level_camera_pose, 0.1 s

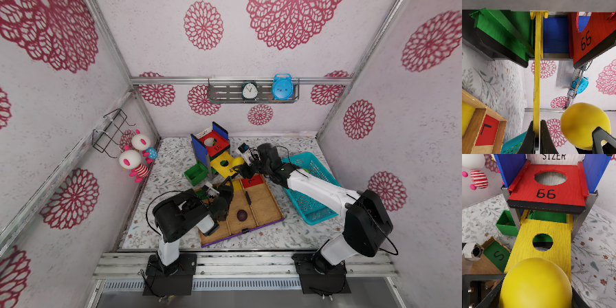R 34 595 430, -71 52 47, 58 4 82, 55. L -10 671 396, 20 1 98, 0 -100 1, 7. Camera 800, 0 77 64, 100 0 0
R509649357429552547558504582055 L498668349520501598500400501007

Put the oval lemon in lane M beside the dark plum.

R514643348431554549561507579051 L497668350520501598500400501003
